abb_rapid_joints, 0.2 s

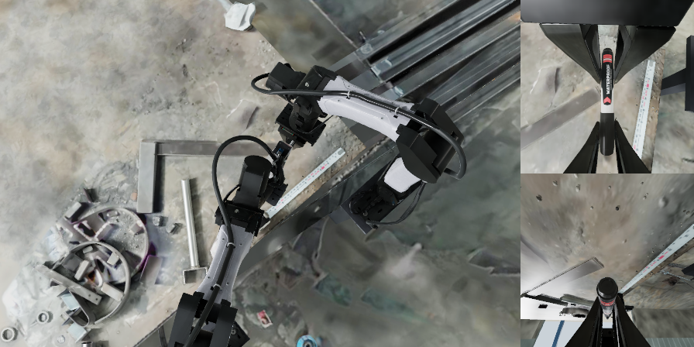R joints 13 92 62 -62 -21 87, 243 -179 78, -11 34 -93, -96 -29 1, 17. L joints -58 105 63 -8 11 12, 223 -110 71, 18 -64 -74, -96 -28 1, 17. Camera 91 57 1210, 13 -12 -99, -66 -76 0
T_ROB_R: MoveAbsJ [13.3,92.1,62.1,-62.2,-20.7,86.6], vmax, fine, tool0;
T_ROB_R: g_MoveTo 17.0;
T_ROB_L: MoveAbsJ [-57.6,104.8,63.1,-8.1,11.4,11.6], vmax, fine, tool0;
T_ROB_L: g_MoveTo 17.4;

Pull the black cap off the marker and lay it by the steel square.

T_ROB_R: MoveAbsJ [12.8,91.9,62.1,-62.2,-19.8,86.6], vmax, fine, tool0;
T_ROB_R: g_MoveTo 0.0;
T_ROB_L: MoveAbsJ [-55.4,97.0,56.3,-7.8,12.2,14.0], vmax, fine, tool0;
T_ROB_L: g_MoveTo 0.0;
